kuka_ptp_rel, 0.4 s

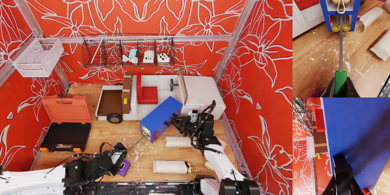R joints -2 61 28 9 -49 72, 303 -190 179, 62 73 -29, -20 -20 -96, 21. L joints -74 48 22 -13 -24 -16, 140 69 114, 59 -57 -57, -71 -71 -3, 18. Camera -127 -54 874, 65 1 -76, 0 -100 -1

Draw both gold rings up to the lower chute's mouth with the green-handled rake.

R: GRIP(0.0)
L: PTP_REL {A1 -4.21, A2 -6.79, A3 1.22, A4 -13.40, A5 -8.91, A6 -11.48}
L: GRIP(0.0)
